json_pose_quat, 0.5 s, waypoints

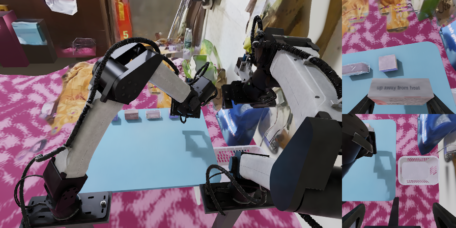R 193 -257 268, 44 0 -90, 0 -100 0, 93. L 380 -129 97, 71 -1 -70, -11 -99 -9, 69. Camera -255 11 649, 74 -10 -67, -10 -99 4
{"right": {"position": [0.193, -0.257, 0.268], "rotation": [0.001, -0.974, 0.001, -0.227], "gripper": 0.093}, "left": {"position": [0.380, -0.129, 0.097], "rotation": [0.021, -0.920, 0.067, -0.385], "gripper": 0.069}}

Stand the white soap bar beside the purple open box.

{"right": {"gripper": 0.092}, "left": {"position": [0.451, -0.188, 0.072], "rotation": [0.011, -0.810, -0.015, -0.586], "gripper": 0.062}}
